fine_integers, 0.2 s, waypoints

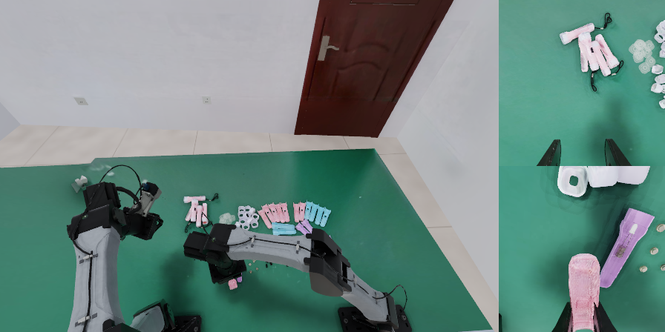R 130 121 54, -3 -5 -100, 30 -95 4, 18. L 256 347 193, 52 -20 -83, -36 -93 0, 39. Camera -93 70 807, 68 -3 -73, -5 -100 0
12968,12087,5412,30628,4643,-518,1830,25567,34720,19282,28589,-5347,8623,3877

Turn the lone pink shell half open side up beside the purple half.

12273,13294,2493,30864,3524,-1671,1166,25358,34720,19781,28427,-5315,8792,3998
